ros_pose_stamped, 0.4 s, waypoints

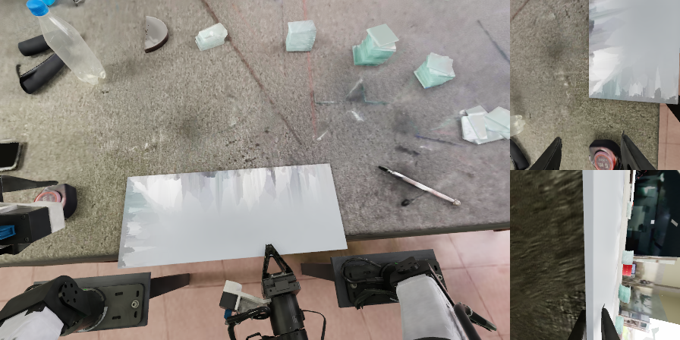R 74 -54 5, 95 12 -28, 28 0 96, 11. L 157 267 199, 40 -41 -82, -90 0 -44, 48. Camera 57 -6 541, 36 -5 -93, -8 -100 3
right_pose: {position: {x: 0.0739, y: -0.0540, z: 0.0050}, orientation: {x: 0.537, y: 0.592, z: 0.458, w: 0.389}}
right_gripper: {position: 0.0109}
left_pose: {position: {x: 0.1566, y: 0.2674, z: 0.1992}, orientation: {x: -0.641, y: 0.707, z: -0.300, w: 0.013}}
left_gripper: {position: 0.0477}

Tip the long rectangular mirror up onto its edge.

right_pose: {position: {x: 0.0734, y: -0.0524, z: 0.0252}, orientation: {x: 0.523, y: 0.589, z: 0.477, w: 0.391}}
right_gripper: {position: 0.0000}
left_pose: {position: {x: 0.1553, y: 0.2636, z: 0.2100}, orientation: {x: -0.637, y: 0.704, z: -0.314, w: 0.017}}
left_gripper: {position: 0.0479}
